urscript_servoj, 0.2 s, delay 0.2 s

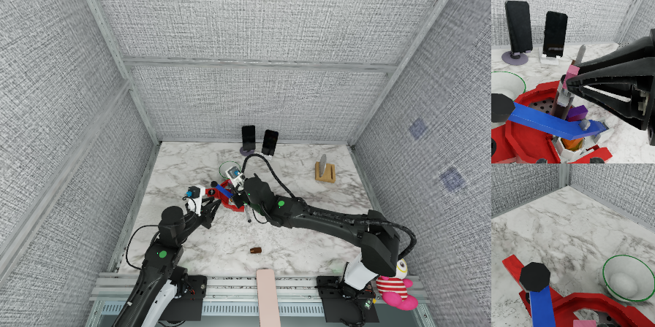R joints 59 99 71 4 16 2, 309 118 230, 69 61 -39, 69 -72 9, 11. L joints -14 29 21 -5 22 -10, 240 176 227, 78 -59 -22, -54 -80 25, 26. Camera -100 82 882, 62 -2 -79, 0 -100 2
servoj([1.0332, 1.7228, 1.2452, 0.0642, 0.2799, 0.0270]) # right
rq_move(227) # right
servoj([-0.2526, 0.5139, 0.3699, -0.0926, 0.3815, -0.1797]) # left
rq_move(188) # left

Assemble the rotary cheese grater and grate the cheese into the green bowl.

servoj([1.0329, 1.7241, 1.2452, 0.0701, 0.2787, 0.0265]) # right
rq_move(193) # right
rq_move(130) # left
